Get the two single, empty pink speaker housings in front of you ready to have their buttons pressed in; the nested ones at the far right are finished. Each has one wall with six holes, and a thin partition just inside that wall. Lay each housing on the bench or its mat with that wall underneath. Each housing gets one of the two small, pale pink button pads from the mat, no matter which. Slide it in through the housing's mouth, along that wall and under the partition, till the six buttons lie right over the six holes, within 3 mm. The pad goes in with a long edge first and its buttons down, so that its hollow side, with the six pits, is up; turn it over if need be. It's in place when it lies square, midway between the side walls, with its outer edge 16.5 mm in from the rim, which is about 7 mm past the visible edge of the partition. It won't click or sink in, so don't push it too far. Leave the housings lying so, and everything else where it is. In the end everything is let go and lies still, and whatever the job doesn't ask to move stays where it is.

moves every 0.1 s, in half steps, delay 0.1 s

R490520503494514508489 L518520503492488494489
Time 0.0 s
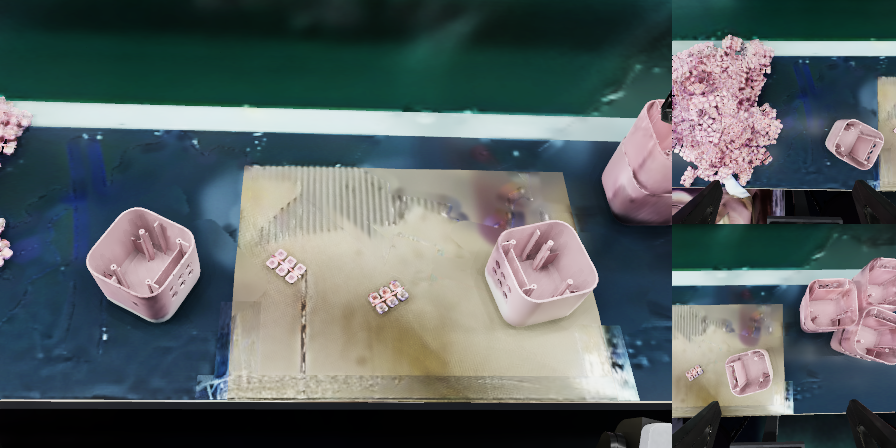C557 R585607346500588548600500500095 L406608345498589546600502501095

R482540505485526513489 L538540506483478487489
R474558506479538521484 L552558507475468480483
R473564508477546523489 L554566507471460478488
R475564511477552523484 L550568505471454478483
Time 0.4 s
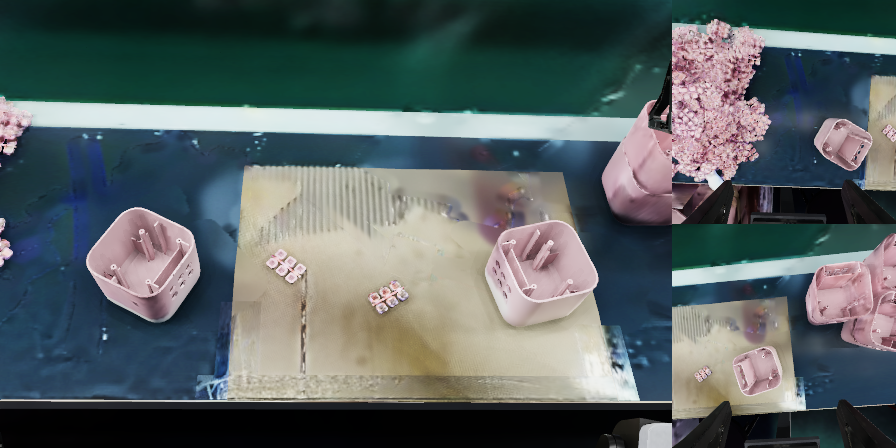C557 R581614347498592540599507488074 L413615347501593538599495509073

R475562511479554523489 L550564503471450478489
R475560509479556523484 L552564503471450478483
R476562507479556525489 L552562503471450478488
R473562508477554525483 L554564503471450478483
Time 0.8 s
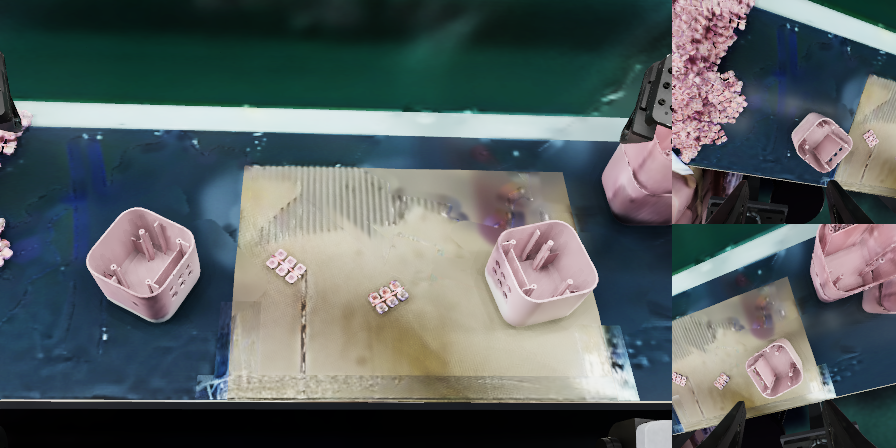C557 R577622348497595531593514467056 L421624348504597526595488527054

R471562508477554525488 L556564503471452476489
R467562508477552525484 L560564502471452476484
R466562506477552525489 L564562502469452474489
R464562504477552525487 L566562502469454474487
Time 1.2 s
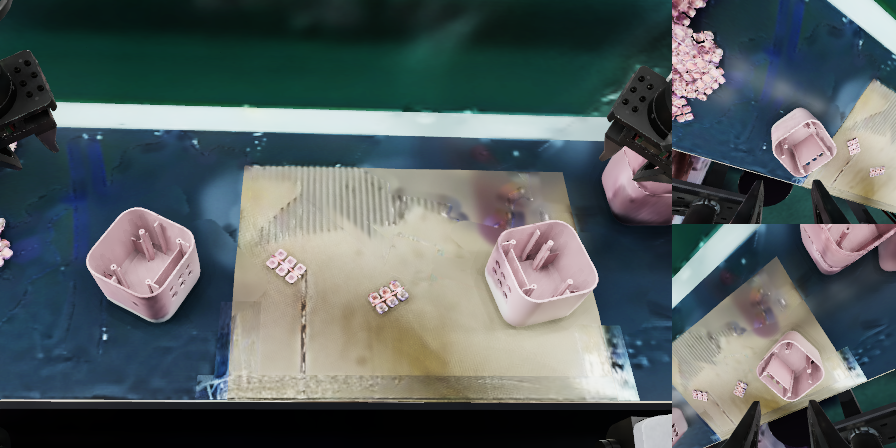C557 R574632350494598521580517443034 L429634350509599514586485549033

R464562504474552527492 L566562502467454474492
R464564504474552527494 L566564498467454474493
R464564504474552527500 L568562498467454474500
R462562504474550527500 L566560496467456474500
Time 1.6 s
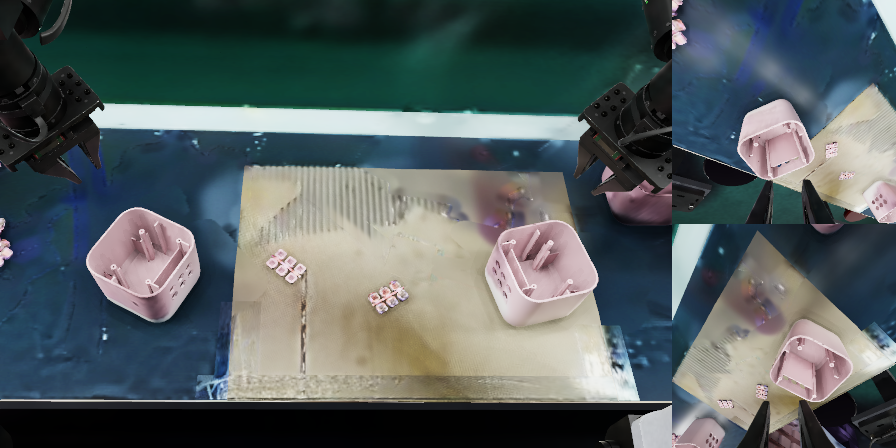C557 R569642352487598513562518424022 L438644352519598504572483567022

R462554504477546525500 L562554498469460476500
R470540500481536519500 L550540495473468480500
R472534498483532517500 L543532492477472483500
R476530497483528515500 L537528490479476485500
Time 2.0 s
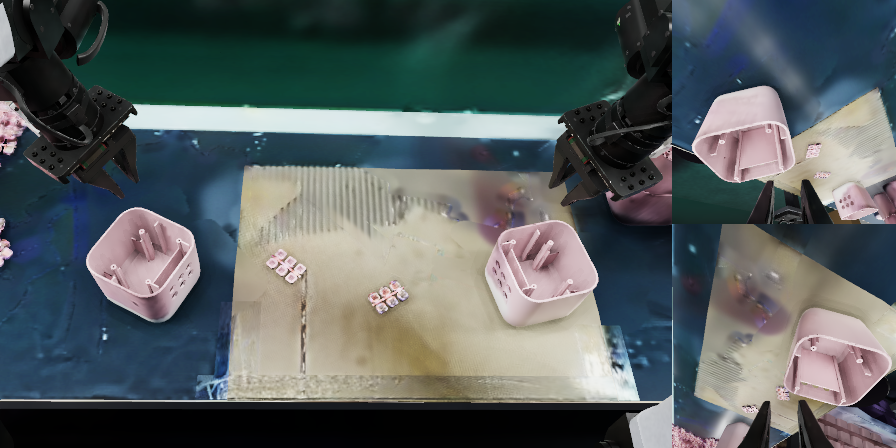C557 R565649354479597508543517411022 L446652354529596498558484580021

R478532493483524515500 L535528486479480487500
R481530491483520513500 L531526486479482489500
R483526489483518511500 L527522486481486491500
R484522491485516509500 L523520483482486493500
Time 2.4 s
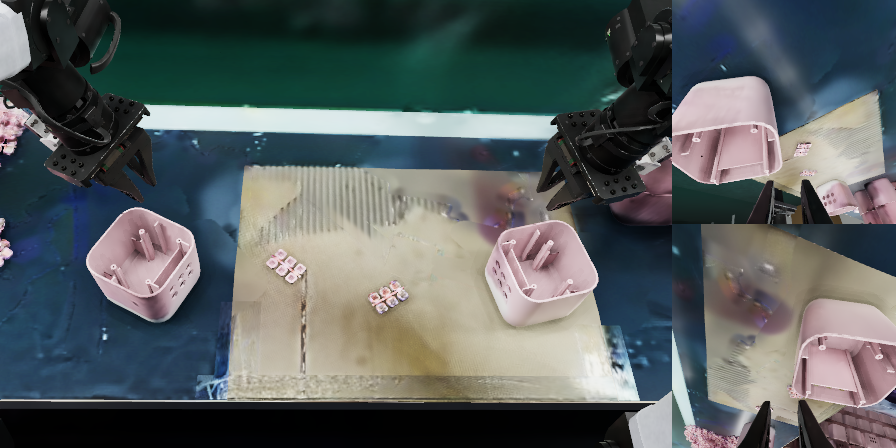C557 R563654355474596507531515406022 L450656355535594496549485586021

R485522489485514509500 L521520483482488493500
R487520487486512507500 L521520481480490493500
R487520487486510507500 L519518481482492493500
R489518487488510505500 L517516481482492495500
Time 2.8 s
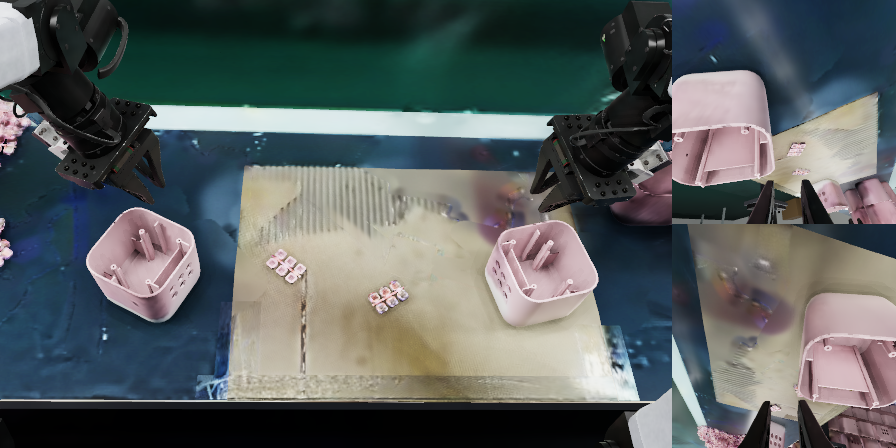C557 R562655356471596506526514404022 L452657356537593496545486588021

R489514485488506505500 L513510479484494495500
R491512483488504503500 L511508479486496497500
R493508484490502503500 L507508478486496497500
R493508484490502503500 L507508476486498497500
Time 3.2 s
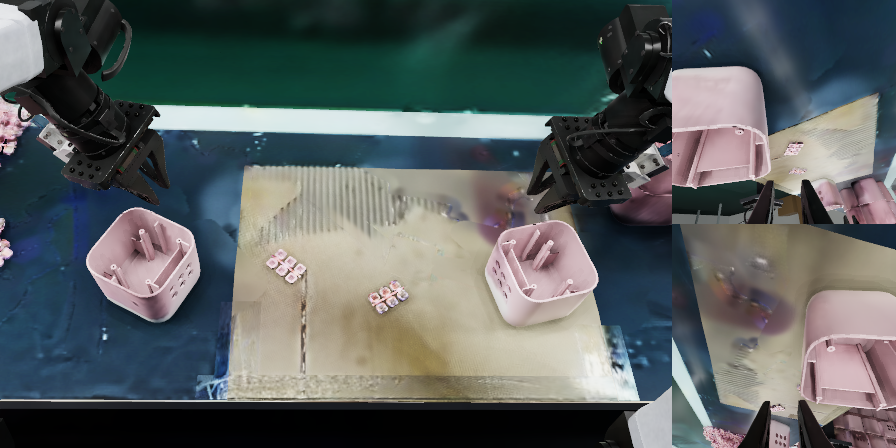C557 R561656356470595506523513404022 L453658356538592496543486589021

R493508484490502503500 L507508476486498499500
R495508484490500501500 L505508478486498499500
R497506486492500502500 L503506482488500499500
R497504488494500500500 L499502486492500500500
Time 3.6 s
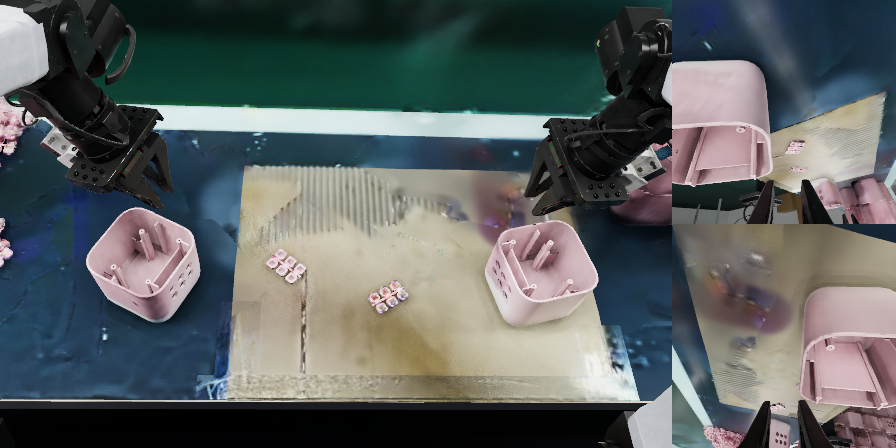C557 R561657355469595504522512403022 L454659355539592493543489590021

R498500492 L498500492
R500500494 L498498496
hold
hold
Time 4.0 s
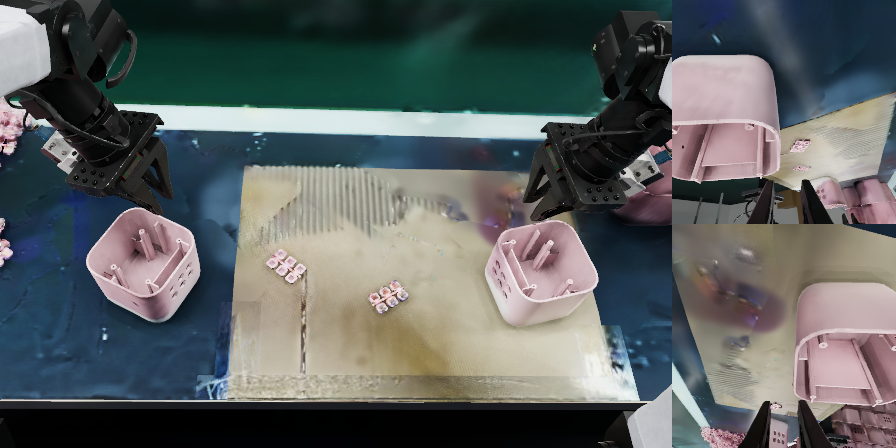C557 R560658354469595502522509403022 L454659353539591490542492590021

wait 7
R498510498496500500500 L502512496496502502500
R496524492490498501500 L507524490492502504500
R495536490486498501500 L509536488488504503500
R491546489482496501500 L513544487486506505500
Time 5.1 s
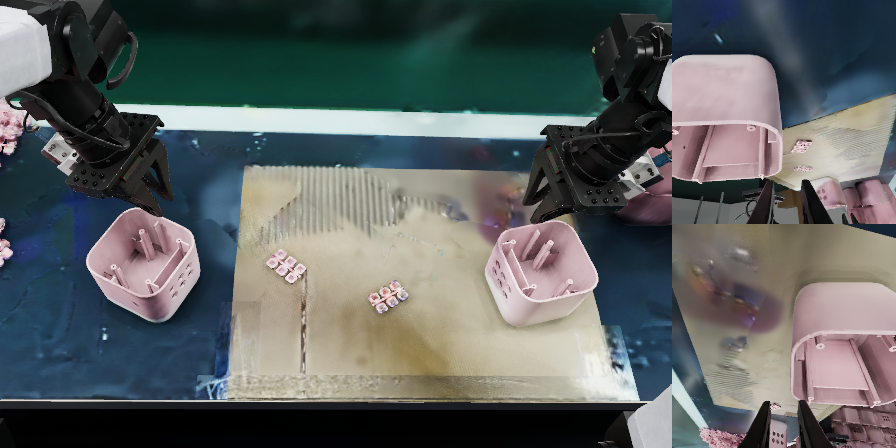C557 R560659353469595499522507403022 L454661352539591487543494590021

R488546491482496499500 L513544489486506505500
R488542493484494499500 L513538491488506503500
R490532495488496499500 L510530495490504503500
R492526498490496499500 L508524496494504504500
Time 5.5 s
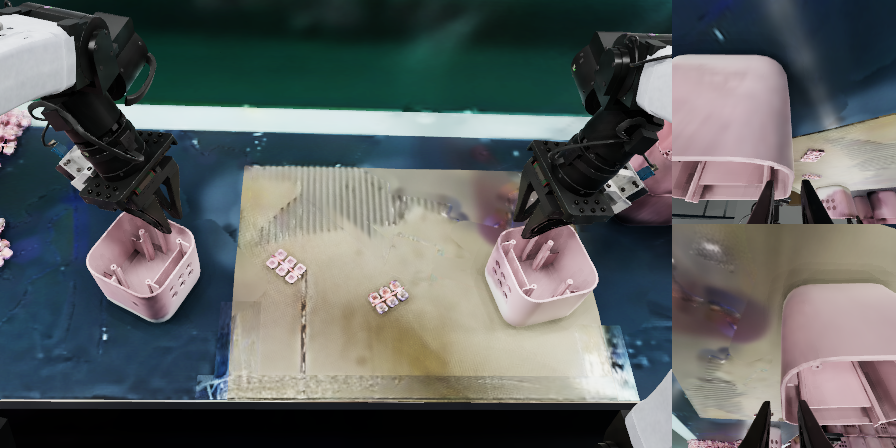C557 R559665351469595491524499403022 L456666351537591480545501589021

R494516500494498500500 L506516498
R496512502 L504508502
R498508502 L502508502
R498508502 L502508504
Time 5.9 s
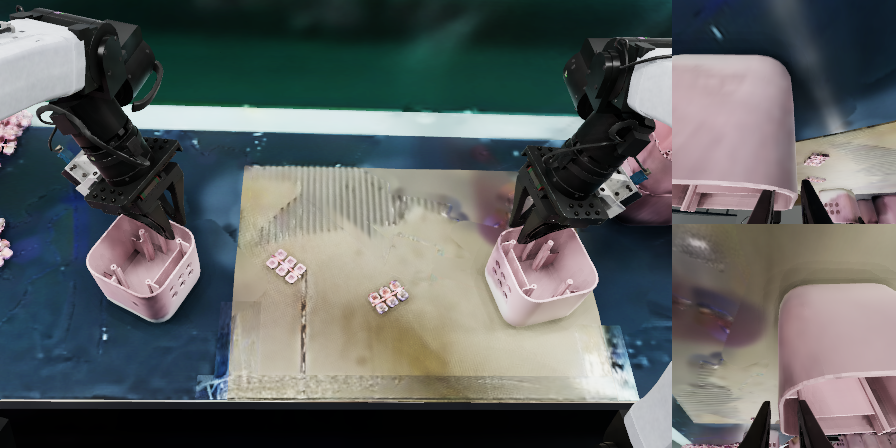C557 R558666351469595489525497403022 L457668350537590478546503589021

R498508502498498502494 L502508504500500502494
R498508502496500502494 L502508502498500502494
R498506502498498500490 L502506504500500500490
R500502504498500500491 L502504504500500500491
R500498504502500500493 L502500506502500500493
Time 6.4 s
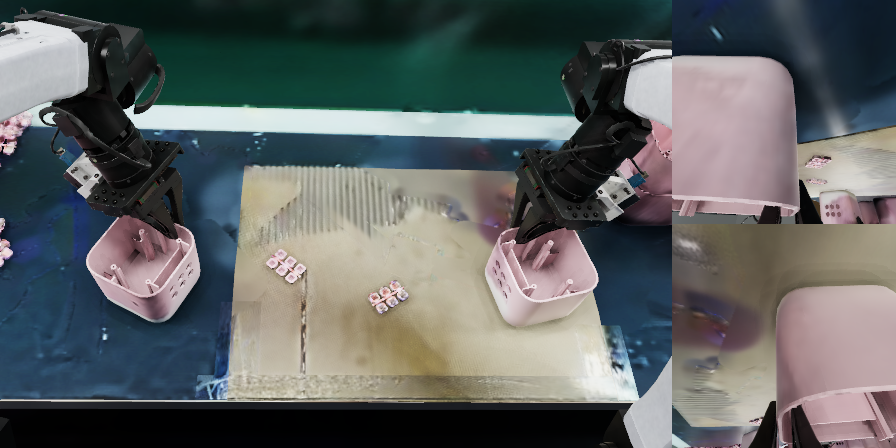C557 R558668351469594487525495403007 L457669350536590477546504589006

R498496504502500500495 L500498504502500500495
hold
hold
hold
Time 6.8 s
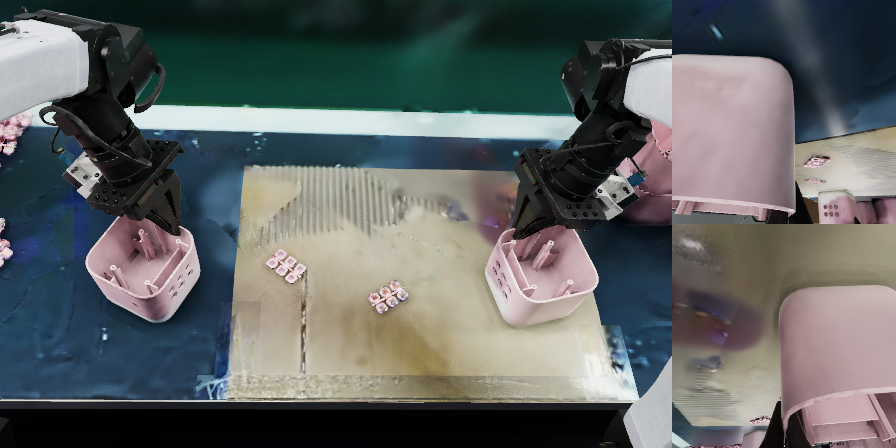C557 R558668351469594488525495403003 L457669350536590477545504589003

R500498502500500500504 L500500504502502500504
R496480508512494497500 L502482506514506501500
R491462512524490493500 L501462510524510503500
R485452519535484490500 L501452514538516506500
R482448525543478487500 L501446520548520509500
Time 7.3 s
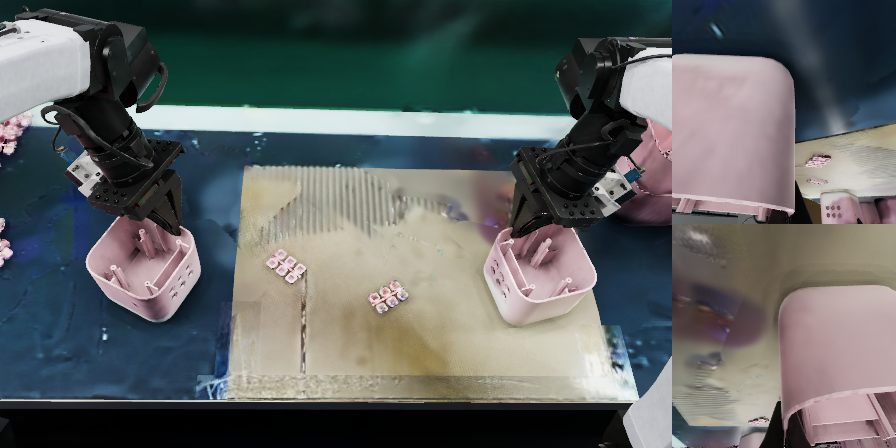C557 R556665352472596492529500404003 L457667351534592481549500587003

R486458525543476483500 L497450518549522513500
R489472521543474479500 L495460516547522517500
R495478522543472477500 L493470516545524519500
R499476524546472475500 L491472517547524521500
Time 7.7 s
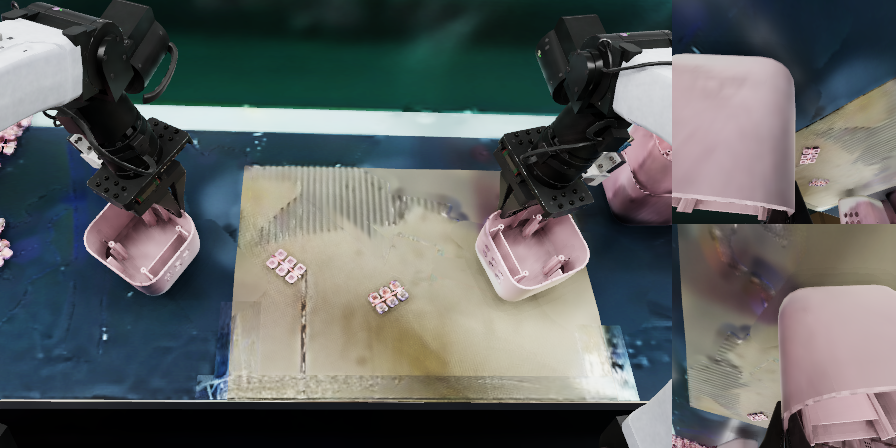C557 R552661354478598505540513409003 L458662352528596497558486580003

R500474530548470475500 L491472521549524519500
R502476532550470475500 L490472525551524519500
R502478532550470475500 L490474529551526519500
R502478532550470475500 L492476534553526521500
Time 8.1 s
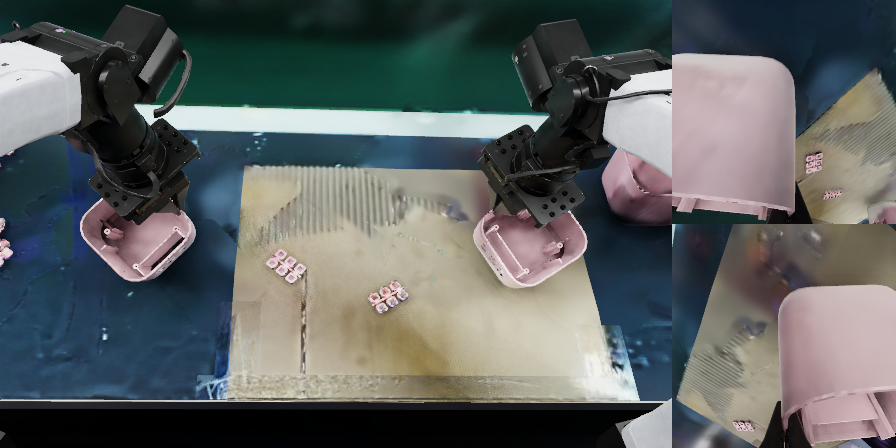C557 R550659354488597520558523422003 L458660353518597514572477566003

R500476536554470475500 L494478536553526521500
R500476538554470475500 L494476538555526519500
R500478540556470475500 L494476542555526519500
R497476544556468475500 L493476546557528519500
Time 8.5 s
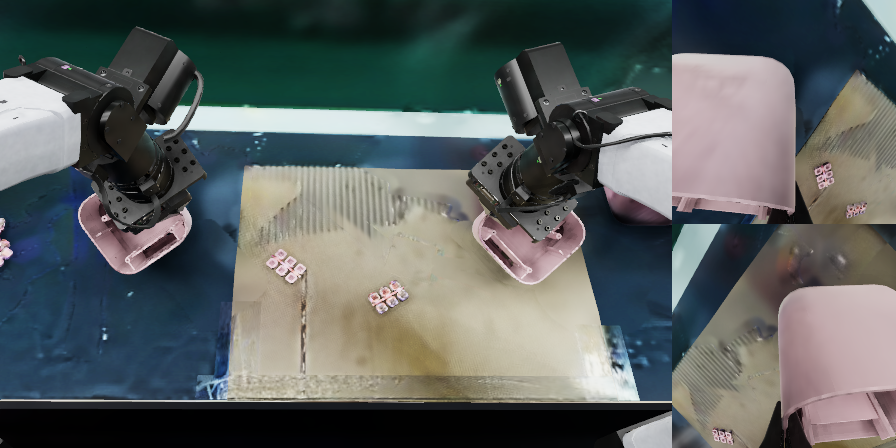C557 R549660354493594534571528435003 L457661354512595528582475552003

R495476546558468475500 L497478550559528520500
R493474550558468475500 L499478550559528518500
R491472552560468475500 L501476554559528518500
R489474551560470475500 L503474558561530516500
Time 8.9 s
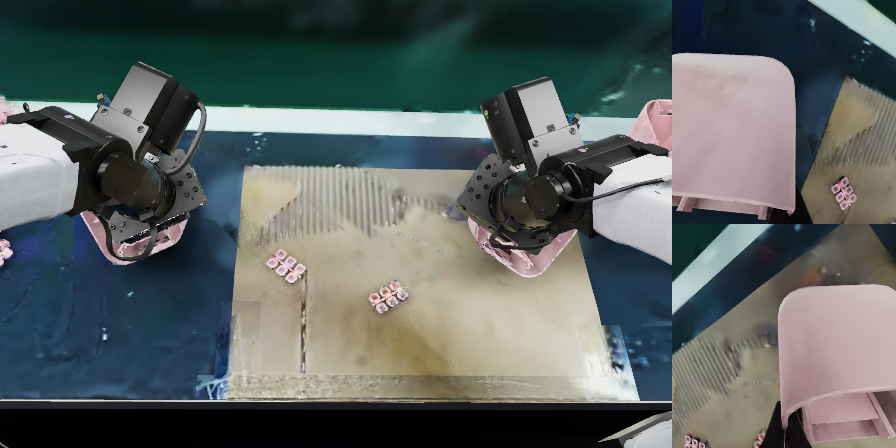C557 R547662355496587549584529454003 L456665355508590543591476533003

R487476551559470477500 L504472562563530516500
R485478551559470477500 L504476560563530516500
R483480551557468479500 L506480560561530516500
R479482549557468479500 L508484561561530516500
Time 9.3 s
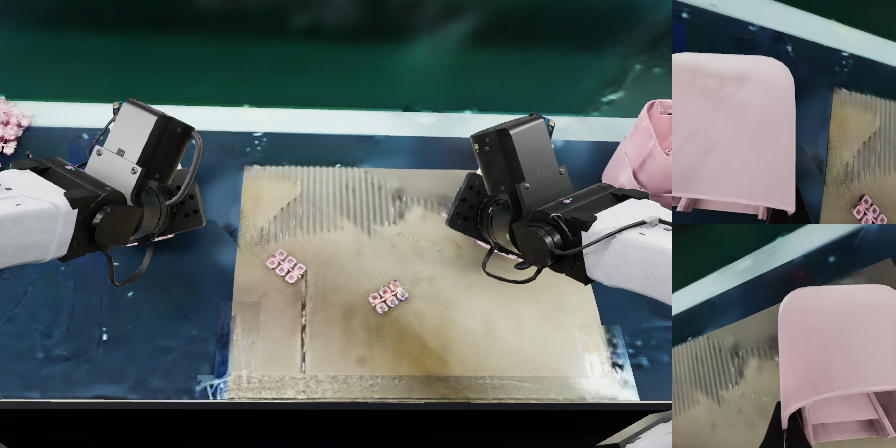C557 R545665358495577564593526476003 L456668360509580560597480513003

R475484549555468479500 L510488561559530516500
R471488550555468479500 L510490563559530514500
R467490548555466481500 L511492559555530511500
R467492544553468483500 L509490553550528509500
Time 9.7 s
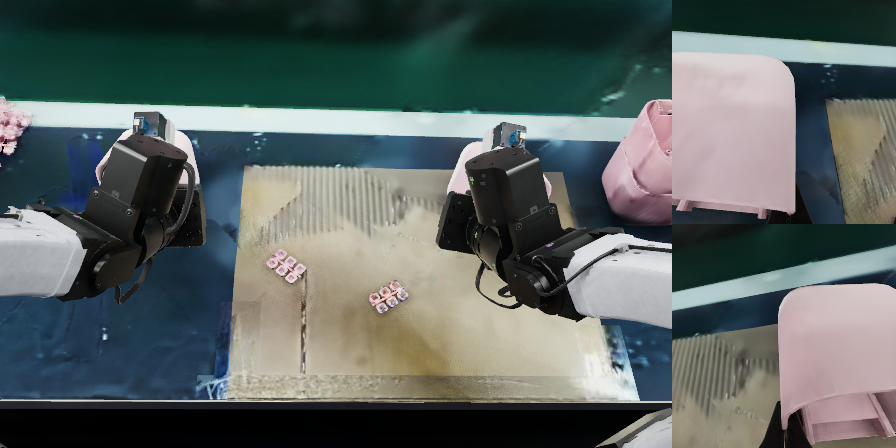C557 R542669362491564576598517497003 L457672365513566574599489493003

R474484535543474489500 L508482543540520504500
R474482529537478492500 L510476535532516502500
R475480525534480494500 L510474529528514500500
R475480525532480496500 L508474527526512498500
